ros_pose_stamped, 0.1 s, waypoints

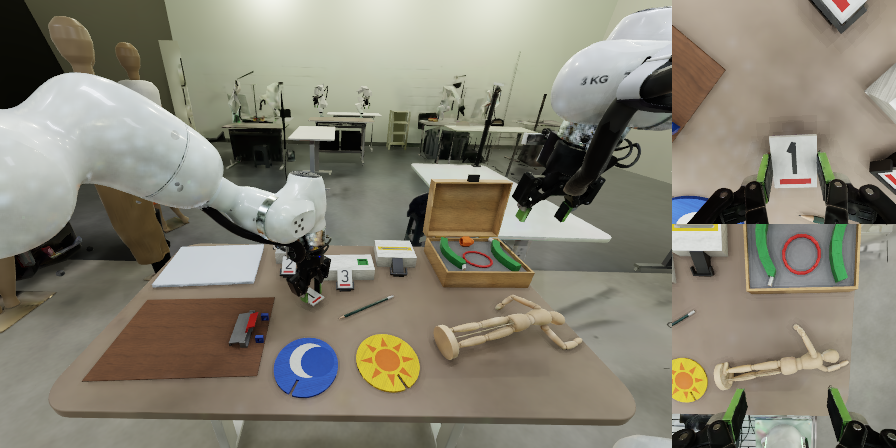R 431 -424 304, 18 0 -98, 2 -100 0, 76. L 489 73 30, 0 -1 -100, 76 -66 1, 43. Camera -87 5 555, 89 0 -46, 1 -100 1
right_pose: {position: {x: 0.4307, y: -0.4243, z: 0.3044}, orientation: {x: 0.996, y: 0.012, z: 0.089, w: 0.001}}
right_gripper: {position: 0.0762}
left_pose: {position: {x: 0.4891, y: 0.0731, z: 0.0301}, orientation: {x: 0.910, y: 0.415, z: -0.002, w: 0.005}}
left_gripper: {position: 0.0432}

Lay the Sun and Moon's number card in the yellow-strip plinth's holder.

right_pose: {position: {x: 0.4305, y: -0.4246, z: 0.3047}, orientation: {x: 0.996, y: 0.011, z: 0.089, w: 0.002}}
right_gripper: {position: 0.0763}
left_pose: {position: {x: 0.5506, y: -0.0462, z: 0.0901}, orientation: {x: 0.964, y: 0.228, z: 0.132, w: 0.035}}
left_gripper: {position: 0.0040}
